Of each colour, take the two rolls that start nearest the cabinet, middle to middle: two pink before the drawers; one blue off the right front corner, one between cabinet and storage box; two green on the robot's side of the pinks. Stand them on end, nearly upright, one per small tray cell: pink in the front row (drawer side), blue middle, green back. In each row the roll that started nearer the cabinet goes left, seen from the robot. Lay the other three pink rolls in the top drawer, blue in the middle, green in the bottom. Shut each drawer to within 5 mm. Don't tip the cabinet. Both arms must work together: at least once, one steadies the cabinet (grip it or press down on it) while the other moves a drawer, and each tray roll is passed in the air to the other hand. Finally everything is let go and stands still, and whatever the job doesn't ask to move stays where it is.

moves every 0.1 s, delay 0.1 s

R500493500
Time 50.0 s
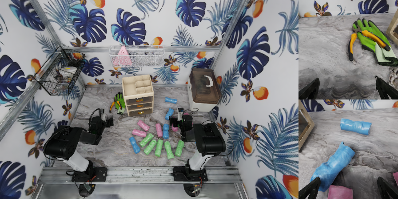C552 R548713375478547586598512518095 L414711374498545589600504500094

R500487500
R496471496497502500500
R492457493496504501500
R485458484491507502460
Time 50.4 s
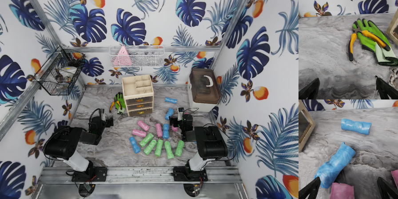C552 R547706374478548585598512518095 L414711374498545589600504500094

R481473474485511502460
R485496469480512502477
R487508464476514501500
R489508463476516501500
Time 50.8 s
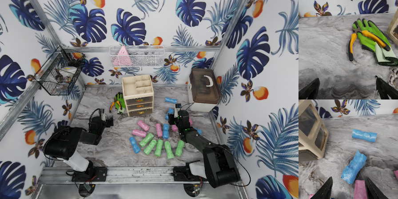C552 R538697367482555581598516511054 L414711374498545589600504500094

R488502465480516501500
R487499464482517501500
R489499463482518500500
R490499465483518500500
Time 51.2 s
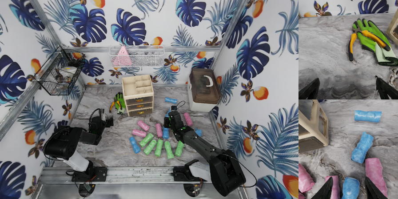C552 R529697357488570571598518499054 L414711374498545589600504500094

R490498464483518500500
R490500463482519500500
R491503464482518499500
R491505463482518498500
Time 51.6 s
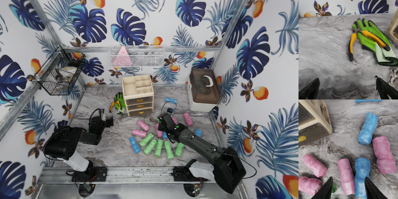C552 R520695347493580560597519486054 L414711374498545589600504500094

R490504461482518498500
R490503463484517498500
R490502463484518498500
R490503462483518498500
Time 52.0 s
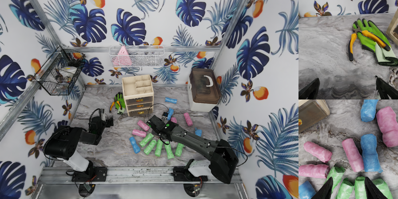C552 R513696336499589546594517471054 L414711374498545589600504500094

R489502464484516498500
R488504462483516499500
R486505459482516499500
R487505461482515499500
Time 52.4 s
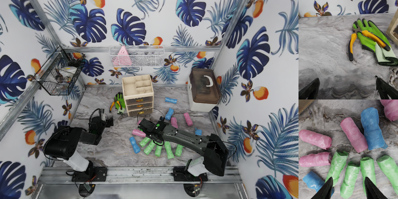C552 R505697326502594533590513458054 L414711374498545589600504500094

R489506464483514498500
R493506469485512498500
R495505473487511497500
R497504477489509497500
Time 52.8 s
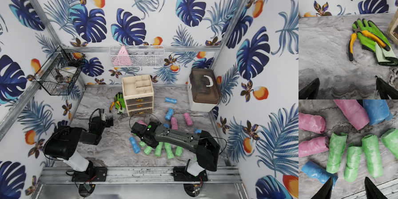C552 R499699318503598520584508447054 L414711374498545589600504500094

R499502480491507497500
R501502483492506497500
R502502485493505496500
R502502487494504496500
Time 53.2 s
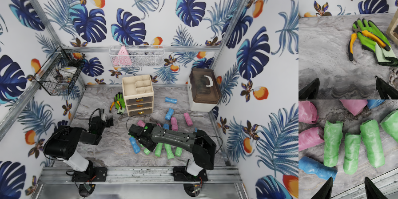C552 R496701314502599513581506442054 L414711374498545589600504500094

R502503487494503496500
R502503487494503496500
R503502490495503496500
R504500492496502496500
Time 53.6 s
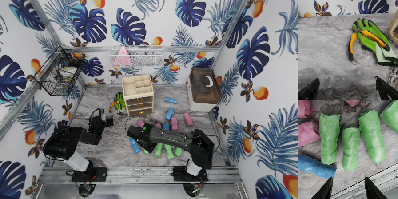C552 R495702312503600509580503440054 L414711374498545589600504500094

R506499494497501496500
R506498495497501496500
R507498495498500496500
R507498495498500496500
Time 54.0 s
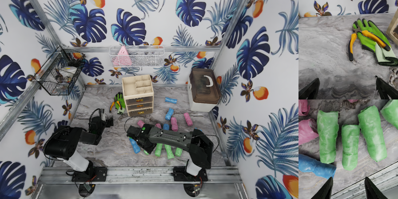C552 R495702311502600508579503439054 L414711374498545589600504500094

R507498495498500496500
R507499495498500496500
R507499495498500496500
R507499495498500496500
R507498495498500496500
R507498495498500496500
R507498496498500496500
R506498496498500496500
R505499497498500496500
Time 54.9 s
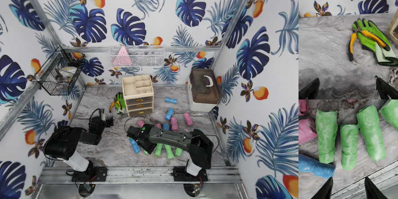C552 R495702311503600508579502439054 L414711374498545589600504500094

R505499497499500497500
R506499497499500497500
R506499497499500497500
R506499497499500497500
R506499497499500497500
R506499497499500497500
R506499497499500497500
R505499497499500497500
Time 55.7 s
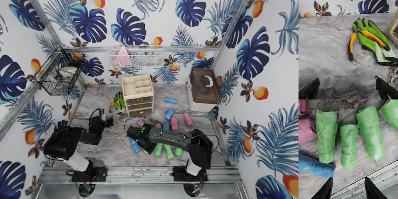C552 R495702311504600507579501439054 L414711374498545589600504500094

R504499497
R502499499
hold
hold
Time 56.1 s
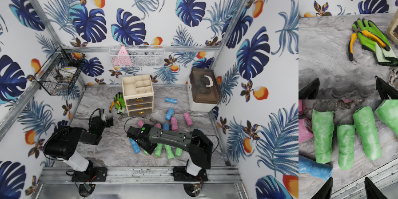C552 R496702310505600507579500439053 L414711374498545589600504500094

hold
R501504502
R501510504
R502523507500502499500
R503536509
R504543508
R502541508
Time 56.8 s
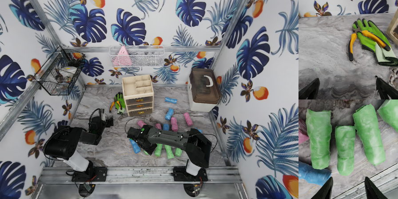C552 R498710311508600505578497438053 L414711374498545589600504500094

R498533508
R497528507501499503500
R497524507501499503500
R498521505
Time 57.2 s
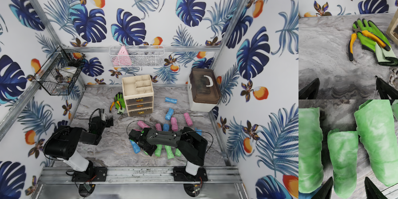C552 R497718312507600506578498437053 L414711374498545589600504500094

R499517503
R500514502
R502510502500498500460
R503508501500498499460
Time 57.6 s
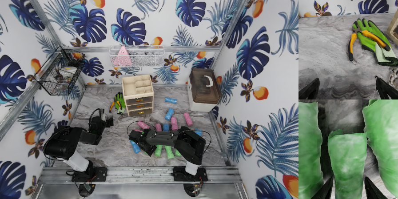C552 R496721313505600506578500437034 L414711374498545589600504500094

R504507501500499499466
R504507500500499499474
R504507500500499499474
R504507501500499499474
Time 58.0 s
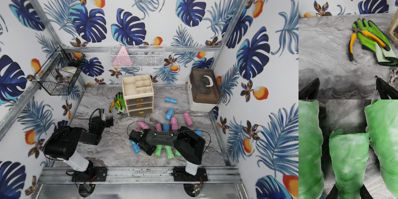C552 R496721313505600507578500437027 L414711374498545589600504500094

R504500500
R504492500
R503478500501497499490
R503463501502496500490
R502463503503496501490
R503461505509492502490 L502493499500501500473
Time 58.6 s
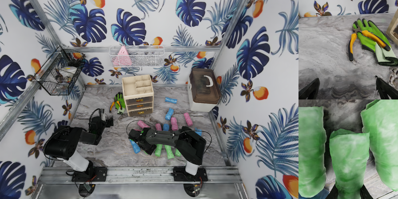C552 R495713313504600507578501438026 L414711374498545589600504500088

R507463507513487502490 L504487499501502499473
R508462512518483502490 L510471497501505498486
R508461518521481503490 L516458496502508497500
R509464522523480502490 L525452494502511496500
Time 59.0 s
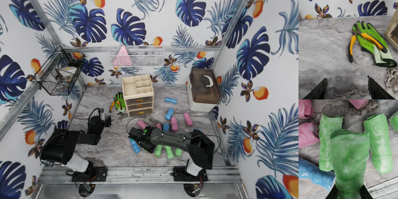C552 R496703315499598520585512448026 L415704373500543590600503499068

R511468524523479501490 L531455491500512496500
R510473526523480501490 L534467488496512496500
R507474527522480502490 L533474486495511497500
R503478525520484502490 L526483488494509497500
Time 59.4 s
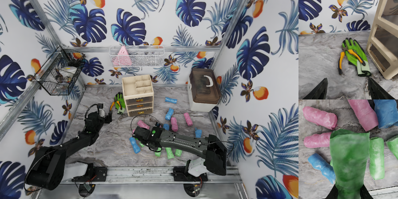C552 R499694320490592537593521471027 L426686372513537592599500486068

R502478527520485503490 L526482488495508497500
R502477527520484504490 L527478488496508496500
R502478525519486504490 L526477490498508496500
R500474527520485504490 L527472490500508496500
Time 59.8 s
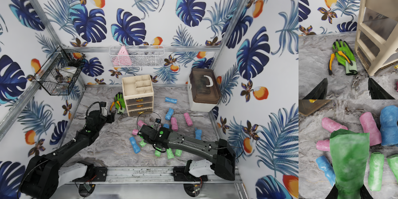C552 R501690324483587546595526485026 L433680369520539590598497479068

R498473528521484505490 L528472490500508496500
R499476526519486504490 L527475490499507496500
R499475526520485505490 L527471490500507496500
R496472527521484506490 L528470490500507496500
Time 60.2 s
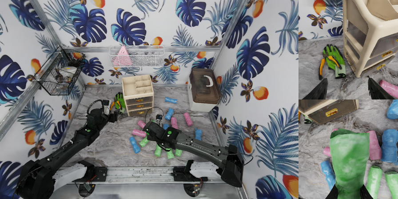C552 R503685330475580555596529501026 L441672366529538588596495471068

R495474524519485506490 L525473490500506497500
R493471524520483507490 L526471490501506496500
R491469524521482508490 L526470490501505496500
R492471522519483508490 L523472491501505497500
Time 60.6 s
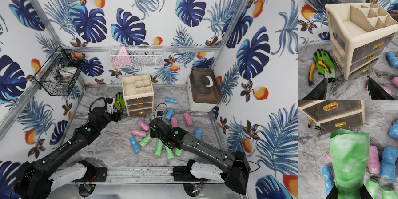C552 R505681337467572561594530517026 L451665363538536585592492463068

R491468523521482508490 L525470491501505496500
R490465524522481509490 L526471491501505496500
R491467522521482508490 L525475492500505497500
R490464521522481509490 L526475493500505497500
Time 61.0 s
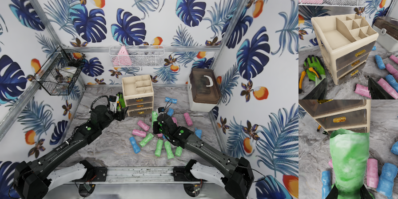C552 R506677343457564564590530532026 L461655360545532583589490455068

R489461521524480509490 L527475493500505497500
R490463519523482509490 L525478493500505498500
R491461520524481509490 L527476493501505497500
R490459520525480509490 L529475493501505497500
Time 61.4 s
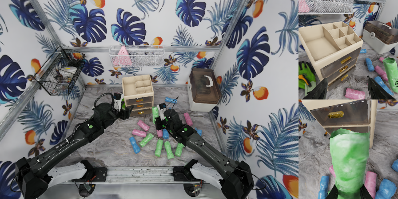C552 R507673349445554564584529546026 L469648358552530580585488449068

R491461518524481508490 L527477494500505497500
R490462518525480507490 L528475494500505497500
R489461517526479507490 L529475494500505497500
R491461516525481507490 L528478494501505497500
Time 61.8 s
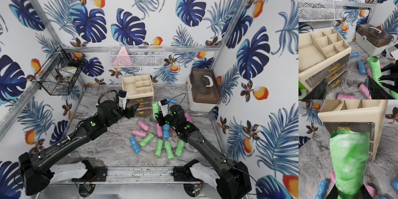C552 R507668355435543562575526561026 L479640356558527577581486443068

R490457515526481508490 L528480495501505497500
R490454514526482508490 L526483497500505498500
R491452514526483508490 L525482498500505497500
R492453511525485507490 L520485498500504498500
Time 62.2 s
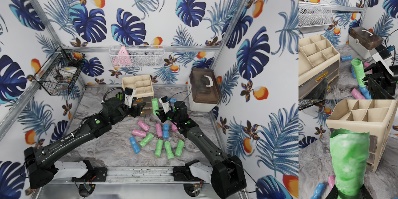C552 R507664360424533556564522573026 L489634355563525573577485438068

R492453508525486506490 L515489498500503498500
R492456507524486506490 L512492498
R493458507523487505490 L511494499
R495461507521489505490 L509494499500502499500
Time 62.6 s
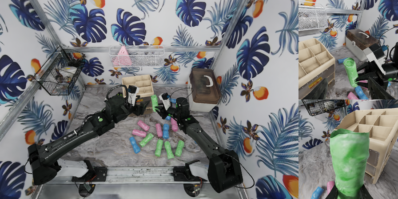C552 R505660363418525552557517580026 L492633355565524572576485437068

R496463505520490505490 L508494500
R496466503519492504490 L506494500
R496467503518492504490 L505494499
R497467503518492504490 L504495499
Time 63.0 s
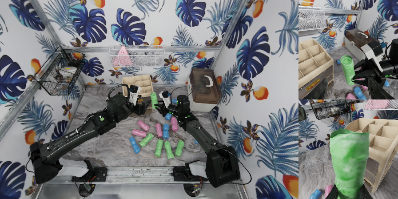C552 R504657364415520548551514585026 L493632355565524572576485437068

R498467504518493504490 L504496498
R499470503517494503490 L503496499
R498473501515496503490 L503496499
R499475500514497502490 L503496499
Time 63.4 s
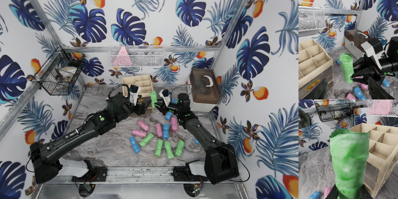C552 R504654365413517546548511587026 L494632355565524572576485436068

R500477500513497502490 L503496499
R500478500512497502490 L503496499
R500478500512497502490 L503496499
R500478501512498502490 L503496499
